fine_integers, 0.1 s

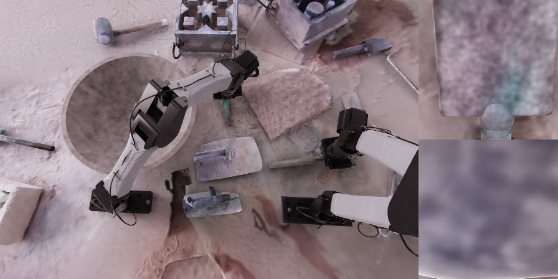R 178 -381 9, -2 -19 -98, -99 -16 5, 21. L 415 -8 15, 29 8 -95, 20 -98 -3, 15. Camera 19 12 762, 27 3 -96, 5 -100 -2
17787,-38146,874,22764,-19211,1574,2119,41469,-828,1514,-30376,-2965,-4622,1511

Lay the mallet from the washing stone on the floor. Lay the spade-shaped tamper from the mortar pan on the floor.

17320,-38101,556,22802,-19028,1250,0,41279,-628,1084,-30247,-2923,-4243,0
